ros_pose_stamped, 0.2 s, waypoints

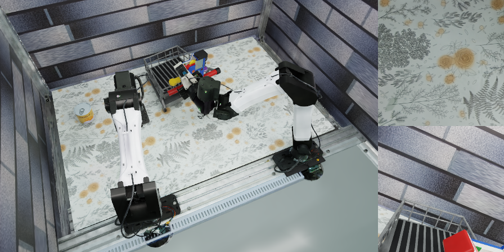R 372 40 251, 99 11 2, 10 -92 37, 0. L 225 274 232, 43 0 -91, -1 -100 0, 12. Camera -344 303 955, 55 -22 -81, -38 -92 0
right_pose: {position: {x: 0.3725, y: 0.0398, z: 0.2506}, orientation: {x: 0.677, y: 0.171, z: 0.709, w: 0.096}}
right_gripper: {position: 0.0000}
left_pose: {position: {x: 0.2249, y: 0.2736, z: 0.2318}, orientation: {x: 0.976, y: -0.002, z: 0.218, w: 0.002}}
left_gripper: {position: 0.0122}

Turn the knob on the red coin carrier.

right_pose: {position: {x: 0.3759, y: 0.0152, z: 0.2743}, orientation: {x: 0.700, y: 0.055, z: 0.712, w: 0.005}}
left_pose: {position: {x: 0.2249, y: 0.2738, z: 0.2319}, orientation: {x: 0.976, y: -0.002, z: 0.218, w: 0.001}}
left_gripper: {position: 0.0117}
